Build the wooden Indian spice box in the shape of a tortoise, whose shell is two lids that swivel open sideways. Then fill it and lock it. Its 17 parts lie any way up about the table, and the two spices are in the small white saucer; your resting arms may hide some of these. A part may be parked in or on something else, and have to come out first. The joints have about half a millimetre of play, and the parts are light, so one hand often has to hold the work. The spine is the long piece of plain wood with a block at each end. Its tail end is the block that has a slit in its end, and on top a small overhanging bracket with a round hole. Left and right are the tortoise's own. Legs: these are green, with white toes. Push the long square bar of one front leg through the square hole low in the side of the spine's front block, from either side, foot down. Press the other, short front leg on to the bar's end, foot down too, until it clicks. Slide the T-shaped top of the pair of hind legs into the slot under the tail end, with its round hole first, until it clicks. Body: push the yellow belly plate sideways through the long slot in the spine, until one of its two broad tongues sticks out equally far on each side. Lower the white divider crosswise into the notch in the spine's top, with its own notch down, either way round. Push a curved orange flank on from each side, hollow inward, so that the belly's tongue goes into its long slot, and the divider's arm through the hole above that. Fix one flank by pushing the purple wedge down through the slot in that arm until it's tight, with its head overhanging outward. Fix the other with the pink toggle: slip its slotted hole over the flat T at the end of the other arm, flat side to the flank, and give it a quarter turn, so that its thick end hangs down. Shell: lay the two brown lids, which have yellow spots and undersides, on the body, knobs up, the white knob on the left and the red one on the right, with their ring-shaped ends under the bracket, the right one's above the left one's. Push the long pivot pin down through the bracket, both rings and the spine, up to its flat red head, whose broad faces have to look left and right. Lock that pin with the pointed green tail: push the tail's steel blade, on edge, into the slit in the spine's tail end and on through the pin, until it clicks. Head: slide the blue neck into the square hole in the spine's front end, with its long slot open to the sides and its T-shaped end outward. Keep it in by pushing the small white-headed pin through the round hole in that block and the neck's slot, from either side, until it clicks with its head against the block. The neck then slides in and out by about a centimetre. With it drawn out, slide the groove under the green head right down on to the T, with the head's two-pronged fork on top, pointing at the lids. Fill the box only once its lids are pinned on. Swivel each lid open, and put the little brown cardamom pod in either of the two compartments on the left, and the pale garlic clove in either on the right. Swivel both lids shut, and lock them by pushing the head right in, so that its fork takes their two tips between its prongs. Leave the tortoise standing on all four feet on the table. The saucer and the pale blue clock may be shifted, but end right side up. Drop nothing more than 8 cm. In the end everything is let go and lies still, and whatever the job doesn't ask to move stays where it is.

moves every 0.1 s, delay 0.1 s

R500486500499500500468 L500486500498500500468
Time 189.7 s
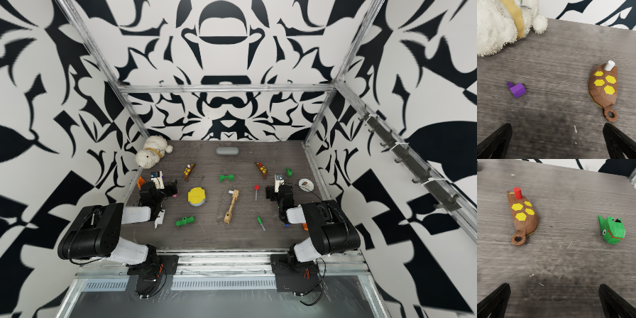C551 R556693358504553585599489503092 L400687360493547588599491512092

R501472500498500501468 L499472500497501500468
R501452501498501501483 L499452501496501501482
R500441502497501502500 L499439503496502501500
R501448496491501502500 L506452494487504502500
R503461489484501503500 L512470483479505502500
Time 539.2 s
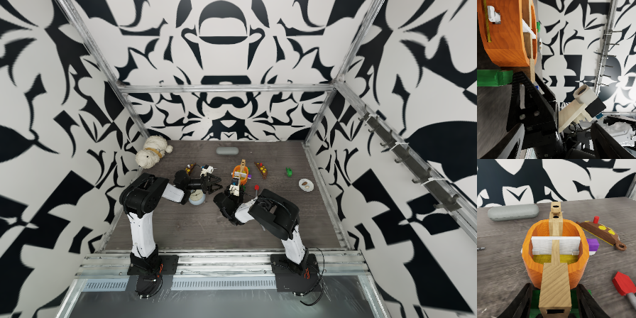C551 R501686357523527593597498476045 L479672349600501504501400500066

R486490471497498501507 L484490532499488506500
R482484474494497503507 L484487543500484509500
R488482485494500504500 L489490542500485509500
R489483497489500505500 L488501543498484512500
R491488503482498504500 L483513544495482515500
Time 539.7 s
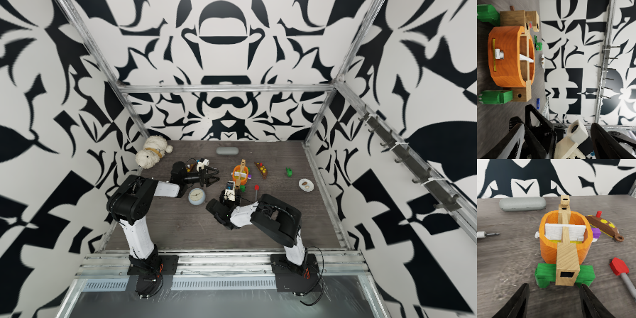C551 R495684349521532592598496480052 L475666359598507516507400498066

R491490504477497504500 L478521545495481519500
R493489503474497504500 L474522543496481522500
R499491499473498504500 L471524536496484524480
R503494495472498504500 L469526531496486526480
R507495493471499505500 L466528523495488527488
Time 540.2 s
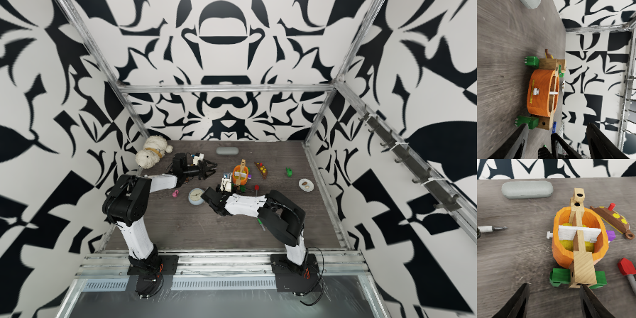C551 R490680352518554582598494482052 L468672374589529535529404506053

R509494493471500506500 L465528518494490528500
R511493493471501507500 L463529511493493528500
R512495492472501507500 L462527507493495528500
R513498491472502508500 L460527500492498528500
R512500490471502508500 L459528495490499529500
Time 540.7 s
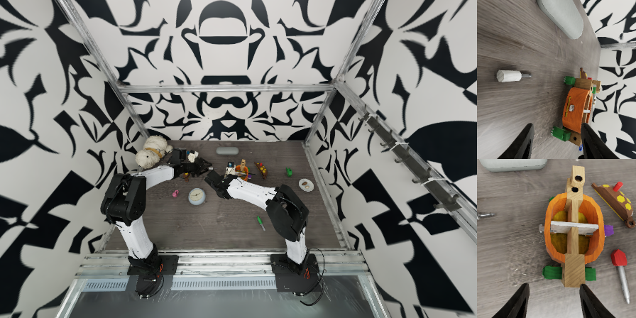C551 R494678354516578561598494482052 L457679380572556541556419513046

R512501490471502509500 L459527490488502528500
R511503489471502509500 L458526486487503528500
R510510487474502508500 L458525480486505527500
R508513487477501508500 L458526475484506527500
R503512487483499506500 L458524471482508526500
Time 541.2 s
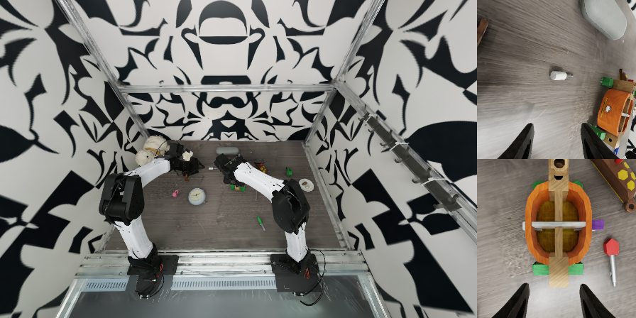C551 R500677355510594534597499476052 L443683377549581533581444517046

R499507489489498504500 L458521469481510525500
R495502491493498503500 L458519466480511524500
R495500494496498503500 L458517462479512523500
R495500495497498502500 L459514459478513522500
R496501495497498502500 L460512458478514521500
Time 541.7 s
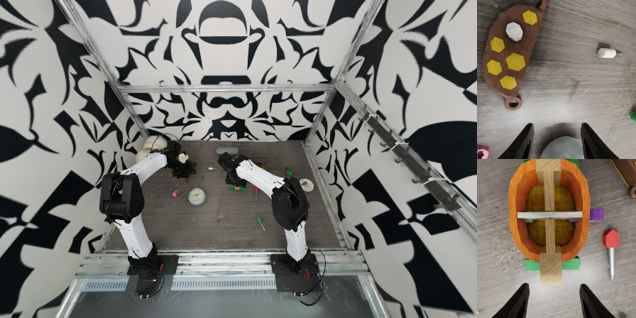C551 R501678354508596527597499476052 L432685369530594517594468512046

R497500496497499501500 L460510457477515520500
R498500498 L462510457477515518500
L471509466481511513500
L474510469482510511500
L477509472483509510500
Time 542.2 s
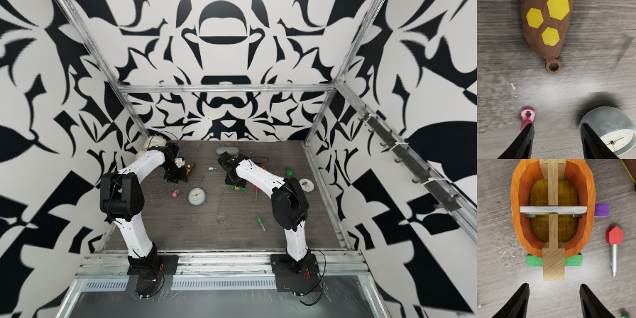C551 R500678353506597524597499477052 L420685357511599496599489499046

L477509474483508509500
L480508477485507508500
L482509480487505507500
L485509482488504505500
L487510483488503505500
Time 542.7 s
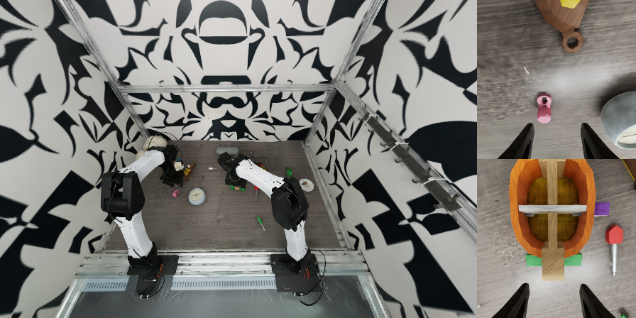C551 R500679353507597524597499477052 L415686353502599486599496490046

L487512482488503504500
L488513481488503504500
L488513480488502504500
L489512481488501504500
L491511483489500503500
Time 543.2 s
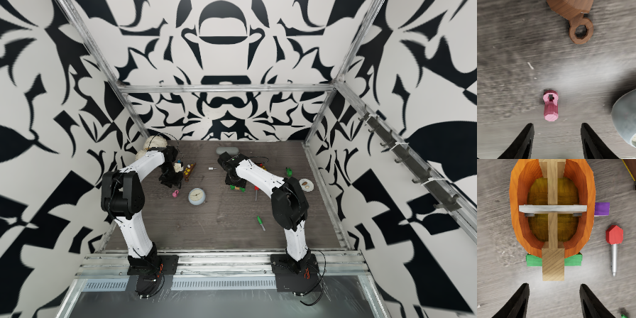C551 R500679353507597524597499477052 L413688351499599483599499485046

L492510485490500502500
L493509485490499502500
L493509485490499502500
L494509485490499502500
L495508487491499502500
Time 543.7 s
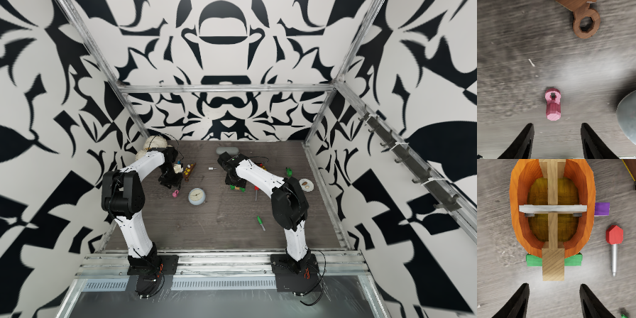C551 R500679353507597524597499477052 L413689349498598480599499485046

L497504491494499501500
L498500495
L499499498
hold
hold
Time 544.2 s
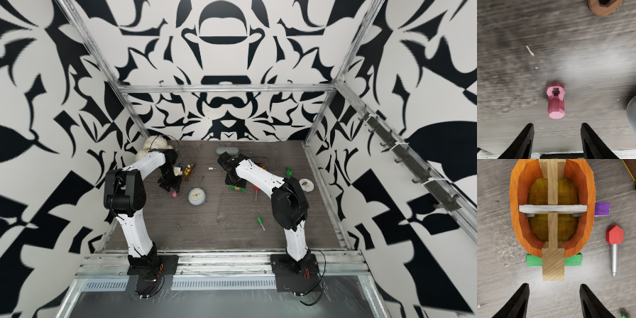C551 R500679353507597524597499477052 L411690346497596474599499486046

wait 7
R500504502 L500505501
R500509503 L499510500
R500513504 L499514499
R500516503 L499517498
R501514501 L499513500
R502515500 L499513501
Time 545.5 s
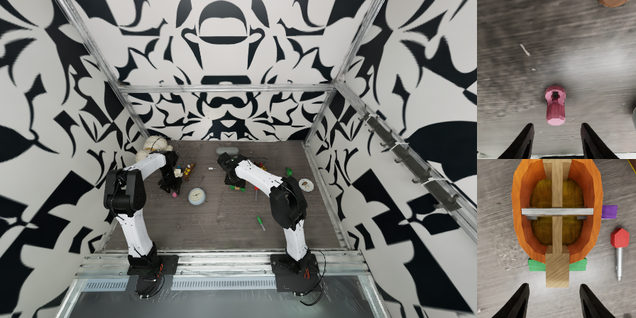C551 R499681354506597525597500477052 L411693345497596473599499486046

R503514501 L499512502
R503515501 L499513501
R504515501 L499510501
R504515501 L499507502
R504515501 L499505502
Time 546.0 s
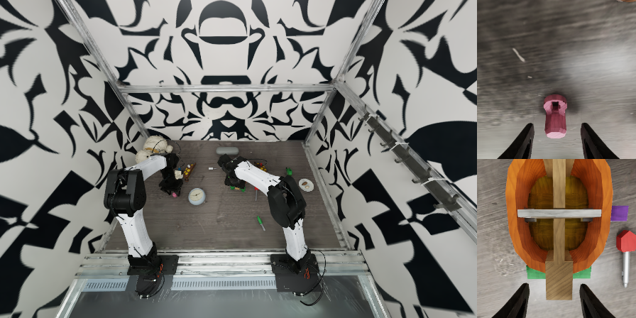C551 R499684355506597525597500476052 L411696345497596474599499486046

R504513500 L499504502
R504510499 L499504501
R504508498 L499504501
R503506498 L500504500
R504506498 L500503500
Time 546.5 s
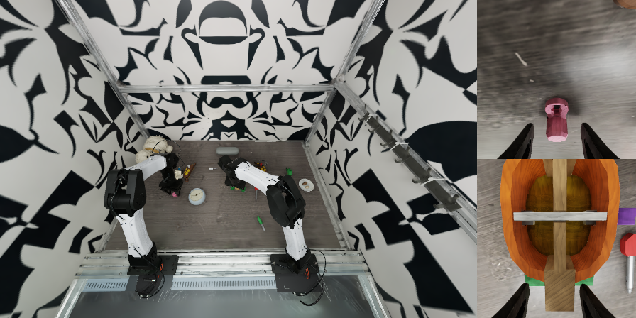C551 R499686356506597525597500476052 L411697345497597474599500486046

R504506497
R503506498
R502503498
hold
R500500500500500501460 L500499500500500500460
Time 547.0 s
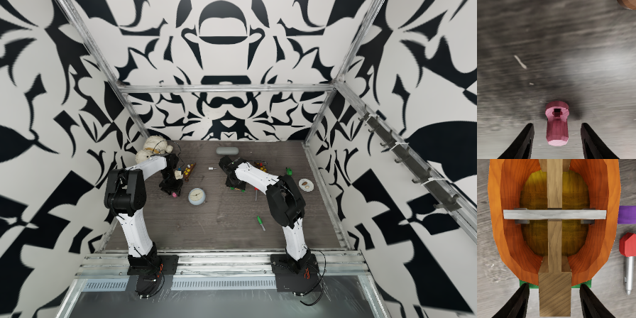C551 R500688355507597524597499477052 L411698345497597474599500486046

R500500500500500501460 L500499500500500500460
R500500500500500501467 L500499500500500500474
R500499499500500501475 L500499500500500500482
R500499499500500501475 L500499500500500500482
R500499499500500501475 L500500500500500500482
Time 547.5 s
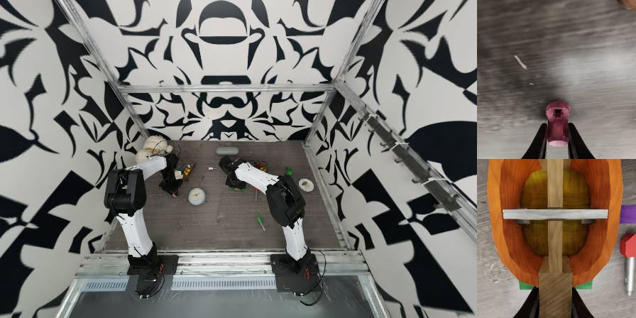C551 R500688355506597525597499477026 L411698345497597474599500486019

hold
hold
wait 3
R500490499 L500485500
R500480499499499500490 L500470500
R502480496500492500490 L510467510506495497490
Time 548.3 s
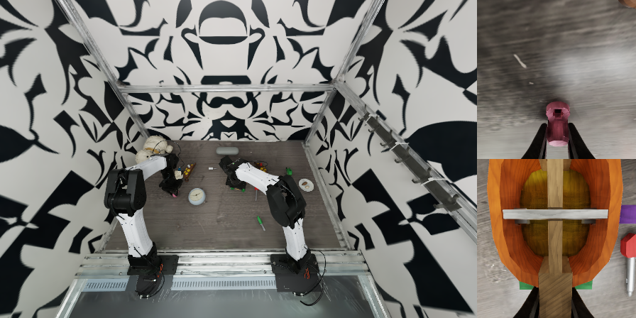C551 R500688355506597524597500477026 L411696345497596473599499486019

R503480494501486500490 L519469522512490494490
R504477493502480501490 L526475529516486491490
R502471491502477501490 L531477535519484489490
R499465494503475502490 L534481542522483487490
R498460497504474503490 L537483545523483485490
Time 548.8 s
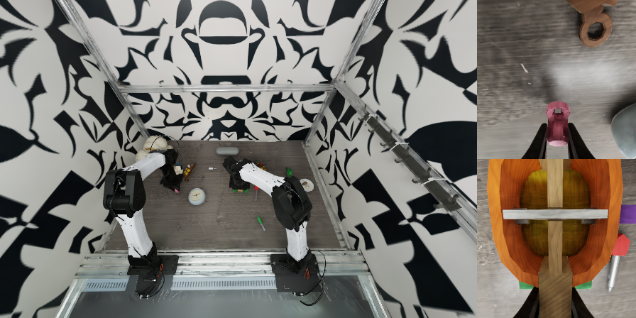C551 R504685350504598520600497497026 L417692352507598484600493500019

R499457500506475503490 L538484547524483484490
R500456502506476503490 L539485547523483482490
R499461503506480503490 L540485544522484481490
R497466503506483503490 L541484544521485479490
R495470505507488503490 L541480543521487478490
